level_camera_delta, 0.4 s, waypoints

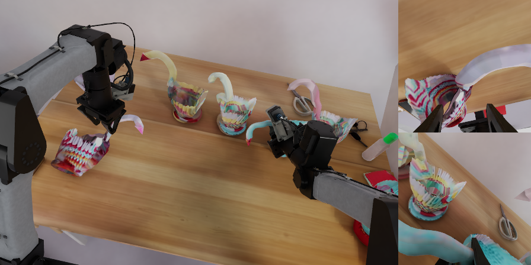R 284 585 445, -17 39 90, 81 -47 36, 21. L -197 587 410, -4 99 -15, 86 -4 -50, 53. Camera 715, 8 82 57, 99 -10 0

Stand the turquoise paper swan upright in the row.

R502490551499517505498 L500500500500500500501
